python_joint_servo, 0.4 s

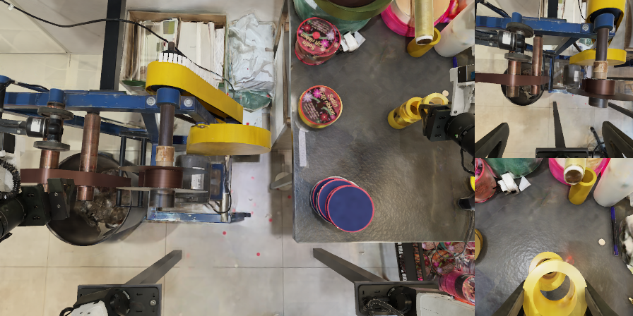R joints -5 93 78 -35 -5 -9, 440 -377 147, 64 2 -77, 7 -100 3, 49. L joints 13 78 97 -85 7 10, 272 395 253, 43 -2 -90, 3 -100 3, 94. Camera 233 53 843, 14 0 -99, -1 -100 0
right.servo_j([-0.093, 1.630, 1.363, -0.616, -0.079, -0.149])
right.gripper.move(0.049)
left.servo_j([0.233, 1.355, 1.692, -1.477, 0.117, 0.177])
left.gripper.move(0.094)

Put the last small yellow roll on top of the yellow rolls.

right.servo_j([-0.083, 1.664, 1.330, -0.553, -0.113, -0.130])
right.gripper.move(0.045)
